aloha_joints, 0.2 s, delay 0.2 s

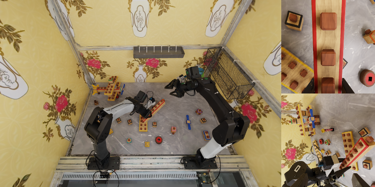R joints 11 94 96 -55 -36 46, 381 -125 295, 35 68 -65, -20 -62 -76, 59. L joints -37 103 73 -35 22 8, 303 7 111, 10 -53 -84, -76 -58 28, 31. Camera -141 58 882, 65 1 -76, 0 -100 -2
[-0.638, 1.798, 1.272, -0.602, 0.380, 0.132, 0.35, 0.199, 1.649, 1.679, -0.955, -0.635, 0.799, 0.67]

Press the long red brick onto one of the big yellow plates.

[-0.611, 1.906, 1.415, -0.786, 0.292, 0.558, 0.00, 0.198, 1.654, 1.662, -0.949, -0.635, 0.783, 0.67]
